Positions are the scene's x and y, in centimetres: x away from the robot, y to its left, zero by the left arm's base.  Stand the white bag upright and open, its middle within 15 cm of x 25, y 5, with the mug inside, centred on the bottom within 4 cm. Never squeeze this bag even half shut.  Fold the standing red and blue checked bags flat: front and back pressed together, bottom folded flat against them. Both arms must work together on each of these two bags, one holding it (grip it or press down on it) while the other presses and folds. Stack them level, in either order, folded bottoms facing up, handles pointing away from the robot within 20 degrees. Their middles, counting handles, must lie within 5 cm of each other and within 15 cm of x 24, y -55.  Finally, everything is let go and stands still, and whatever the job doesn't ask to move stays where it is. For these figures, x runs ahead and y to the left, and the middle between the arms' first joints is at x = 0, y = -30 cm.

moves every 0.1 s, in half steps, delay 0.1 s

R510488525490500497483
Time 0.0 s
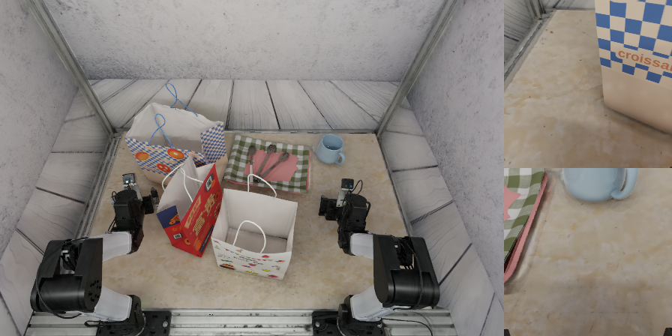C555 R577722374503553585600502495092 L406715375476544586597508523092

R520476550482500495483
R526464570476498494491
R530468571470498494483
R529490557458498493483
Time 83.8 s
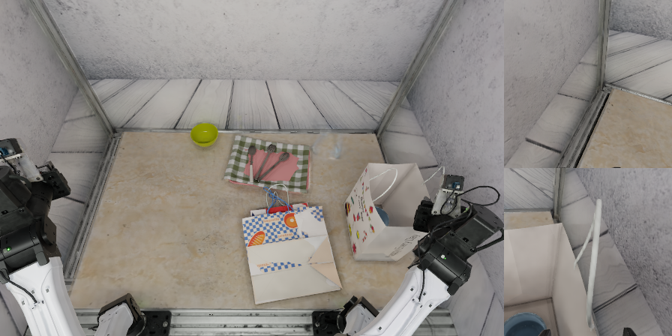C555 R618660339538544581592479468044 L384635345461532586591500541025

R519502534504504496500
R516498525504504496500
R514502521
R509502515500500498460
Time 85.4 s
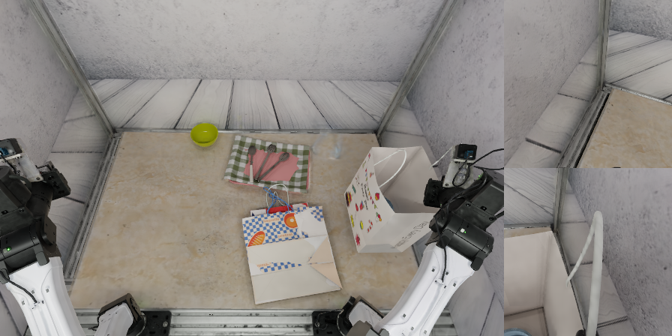C555 R617641346537542583593476471003 L384635345461532586591500541025

R404386542512466499498
R402408542514466501498
R407422538514470501498
R415434535516474501498
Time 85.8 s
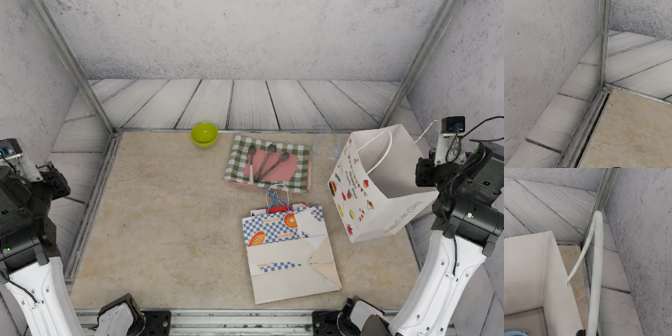C555 R603628353521542588596476488003 L384635345461532586591500541025

R442440525516482499498
R446438526520484500498
R439434531522482498498
R422428540526476498498
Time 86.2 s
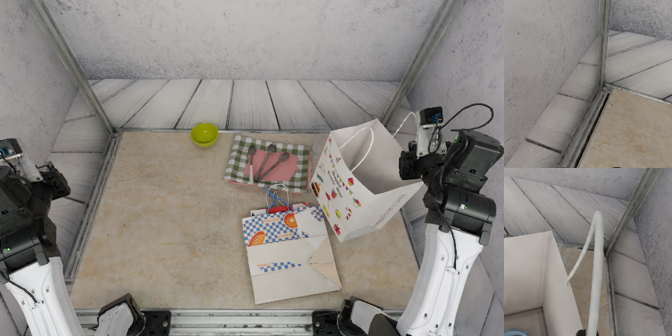C555 R592628358509544589597477502003 L384635345461532586591500541025

R435428535526480500498
R437426533528482500498
R433420535530482500498
R420416540534478501498
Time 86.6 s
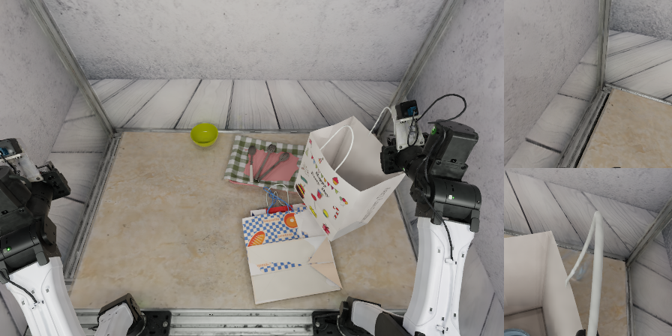C555 R581628362499545589596477513003 L384635345461532586591500541025

R435416535534482503498
R435416533534482505498
R429416530532482507498
R415414533532478507498
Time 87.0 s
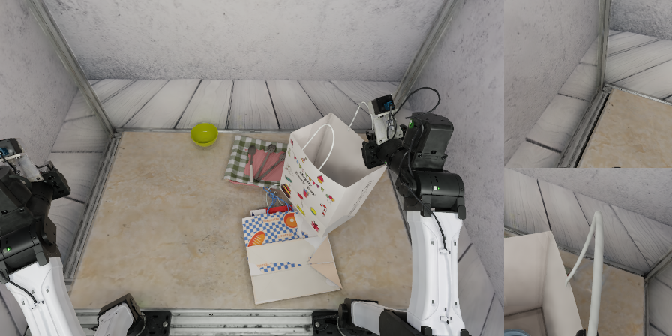C555 R570628367489545589594477524003 L384635345461532586591500541025

R429416528531482509498
R432416526531484509498
R428416526531484511498
R414414527531480511498
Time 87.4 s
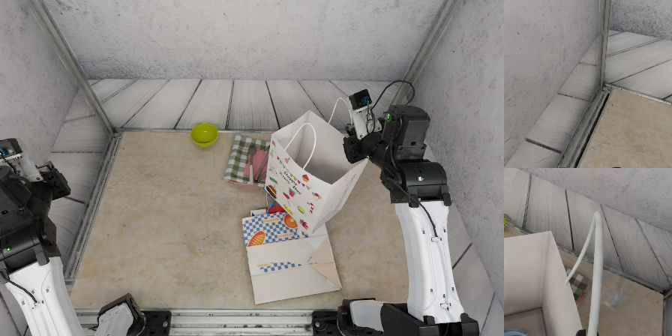C555 R557628371478545587591476535003 L384635345461532586591500541025

R430416524531484513498
R430416520529486512498
R424414518529486512498
R410412517529482514498
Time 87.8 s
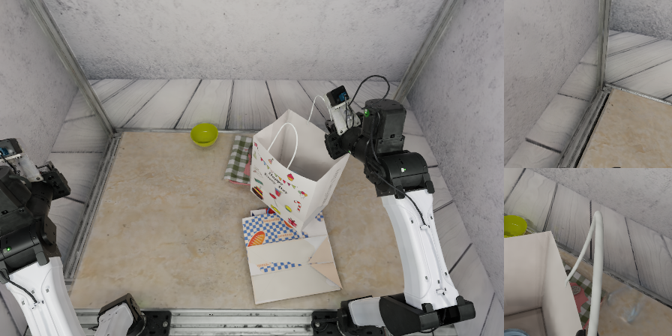C555 R547628374471544585587476543003 L384635345461532586591500541025

R427418512529486514498
R429420510527486516498
R425418510527486516498
R411414511527484516498
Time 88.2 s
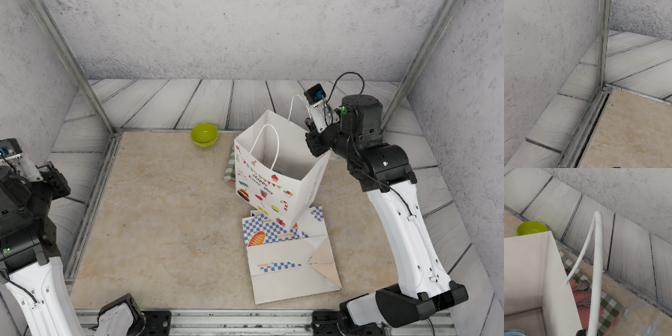C555 R533628375462544581582476551003 L384635345461532586591500541025

R425416508527486518498
R425418506526486520498
R423416506526486520498
R409412507526484520498
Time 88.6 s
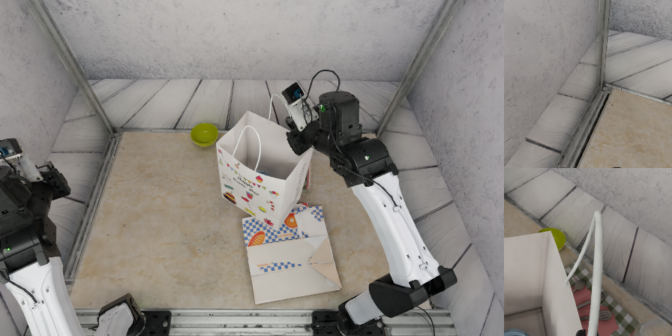C555 R522629376456545578578476558003 L384635345461532586591500541025

R423412508526486522498
R426416502526488522498
R424420498526488522498
R408418494526484524498
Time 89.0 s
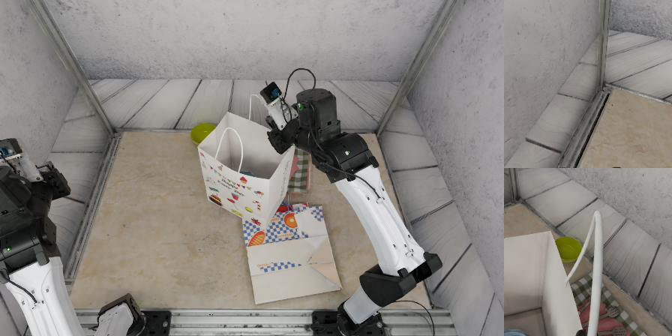C555 R509629376450544574573476564003 L384635345461532586591500541025

R424416498526486524498
R430426496524488524498
R431434490522488524498
R419444483520486524498
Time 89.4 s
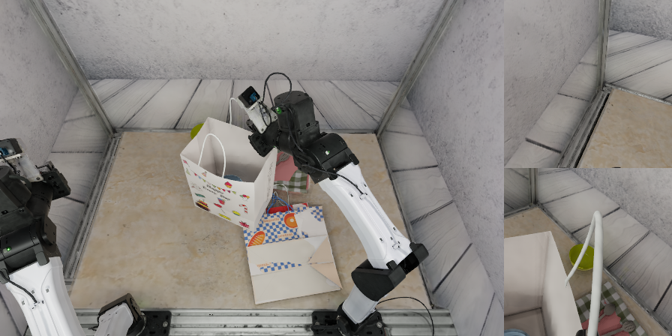C555 R498630374444544571568476569003 L384635345461532586591500541025

R425446488518488524498
R423458488516488523498
R421462487516488521498
R413462483516488523498
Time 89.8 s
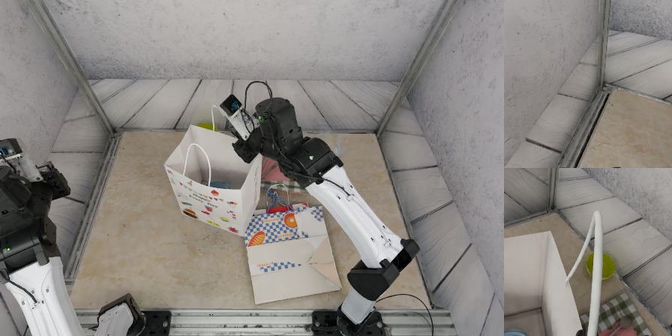C555 R488633371439543567563476574003 L384635345461532586591500541025

R425452488516490523498
R423448486516488525498
R421446485518488528498
R411446479518486528498
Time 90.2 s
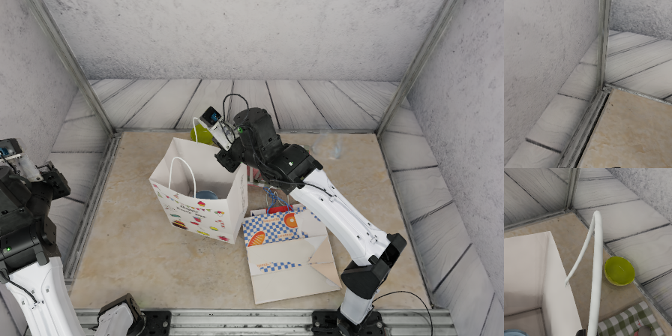C555 R477638367435545562558476578003 L384635345461532586591500541025

R423440482518488528498
R419440481516488529498
R417436481516488529498
R408430476517486532498
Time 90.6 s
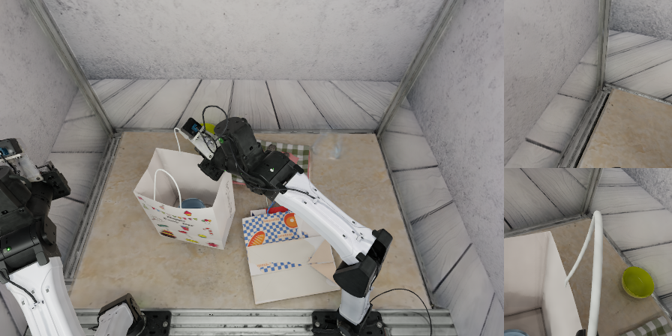C555 R465643363431545556551476582003 L384635345461532586591500541025

R425418480517488534498
R428414478517488536498
R426414478517488536498
R420418477517488536498
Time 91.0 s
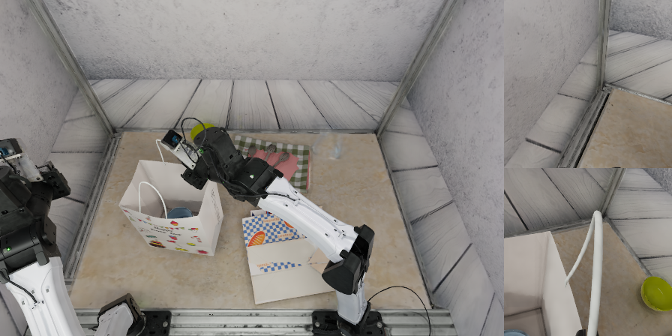C555 R455647359427545552546476585003 L384635345461532586591500541025

R408430468515486535498
R409440464515486533498
R434430475513490533498
R445440481511492531498
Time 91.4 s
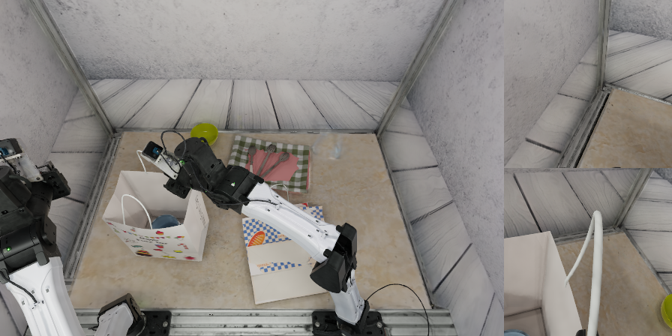C555 R444652354424544547540476588003 L384635345461532586591500541025

R453450486511494531498
R461446489511496533498
R469448489511496533498
R481440488511498531498
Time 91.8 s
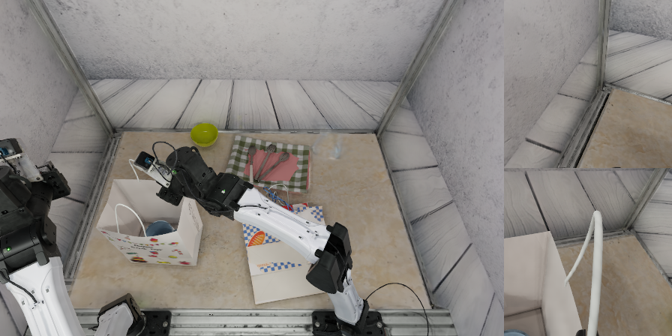C555 R439657352422544545538476589003 L384635345461532586591500541025

R489428491511498533498
R495414492511498533540
R497412490510498529540
R499414490510498525528
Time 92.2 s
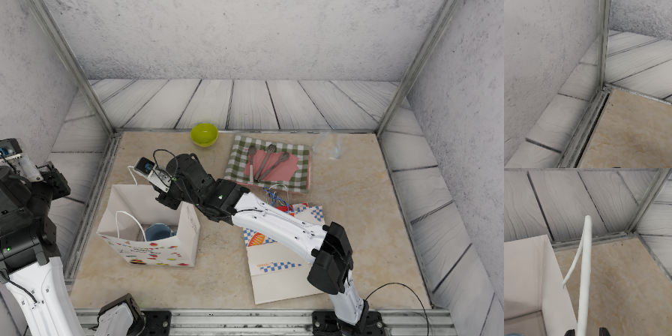C555 R437659352420539545539476589028 L384635345462532586591500541025

R501436490507498517500
R501456490505498512500
R501464490503498508500
R501464490503498508500
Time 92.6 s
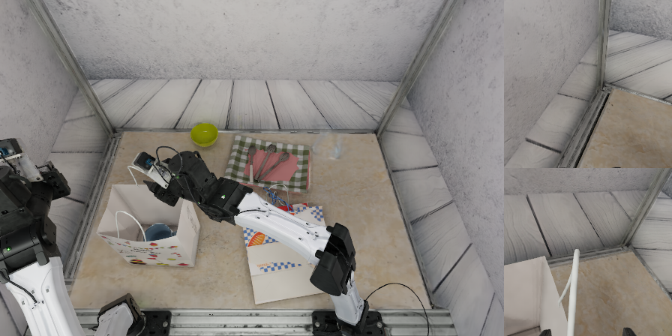C555 R437654352418534547541477588043 L384635345462532586591500541025

R501466488503498508500
R520472482502498498500
R536478473499498490500
R561468463497498486500
R576458454495496484500
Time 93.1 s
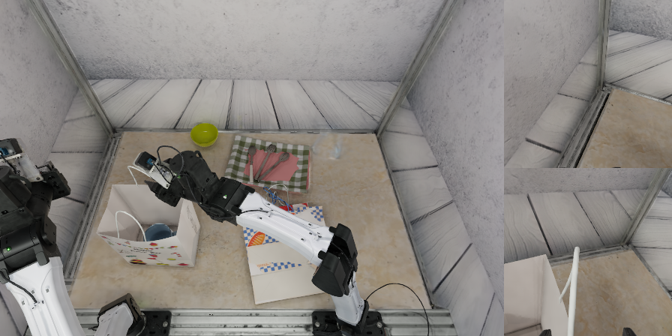C555 R440652350419536546540477589043 L384635345462532586591500541025

R561464463497496488500
R563460463499496492500
R567460463499496492500
R576452458498496494500
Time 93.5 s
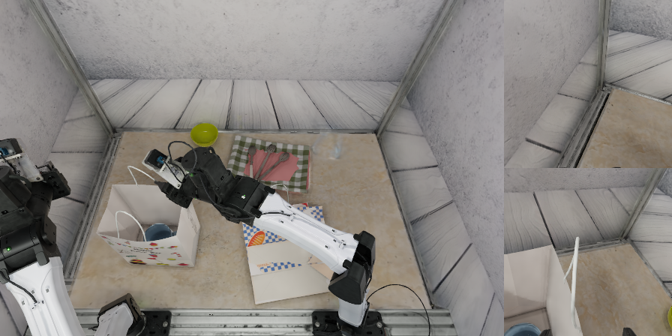C555 R449645345420538546540477589043 L384635345462532586591500541025

R580430454
R559446465
R536472479
R515494491
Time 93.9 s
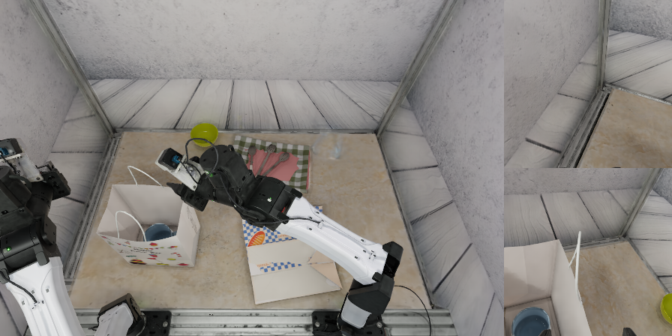C555 R458636339419538545539478589043 L384635345462532586591500541025

R506502497
R504498498
R504496498
R504494498
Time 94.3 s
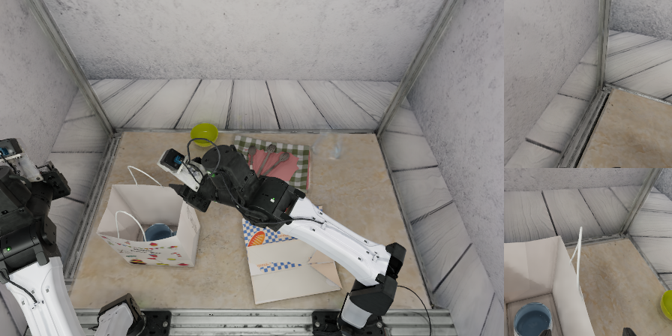C555 R459637339420540544539478590044 L384635345462532586591500541025

R502494500
R502492498
R502492498
R502492500
R502492500
R502492500
R502492500
R502492500
R502492500
R502492500
R502492500
R502494500
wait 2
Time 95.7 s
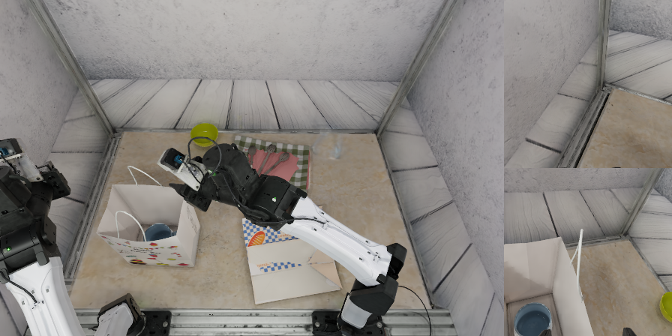C555 R459636339419540544538477590044 L384635345462532586591500541025

hold
hold
hold
hold
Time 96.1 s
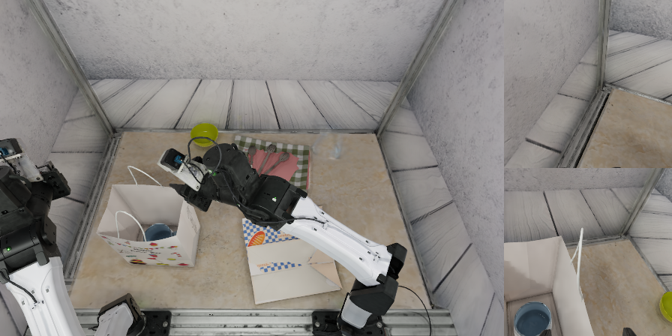C555 R460636339419540544537477590044 L384635345462532586591500541025

hold
hold
hold
hold
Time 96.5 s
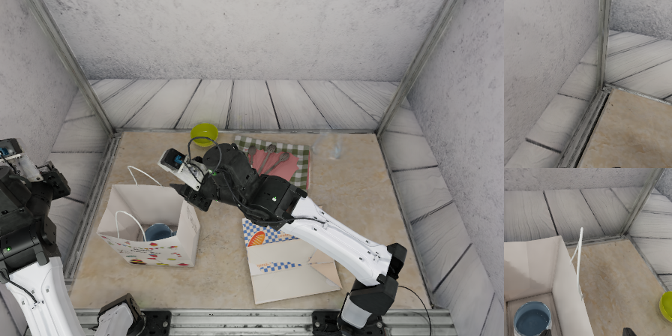C555 R460636339419540544537477590044 L384635345462532586591500541025

hold
hold
hold
hold
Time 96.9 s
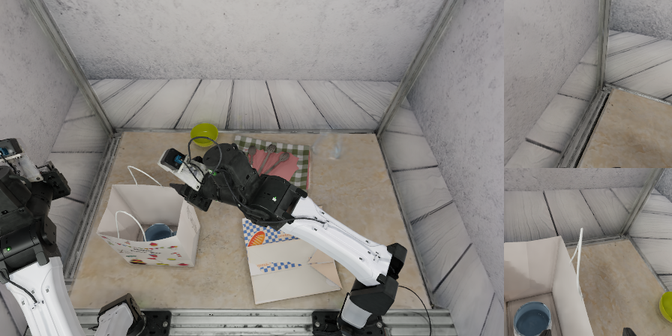C555 R460636339419540544537477590044 L384635345462532586591500541025

done
